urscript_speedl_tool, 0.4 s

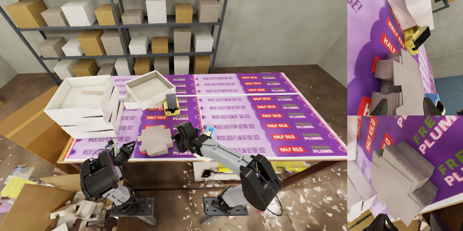R -3 717 425, -42 75 51, 48 66 -58, 53. L -257 764 428, 41 22 89, 40 -92 5, 43. Camera 860, -2 76 65, 100 2 0

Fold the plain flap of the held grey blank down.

speedl(in_tool([-0.015, -0.031, -0.011, 0.33, -0.06, 0.04]), a=5) # right
rq_move(255) # right
speedl(in_tool([-0.016, -0.043, 0.062, 0.02, 0.09, -0.54]), a=5) # left
rq_move(134) # left
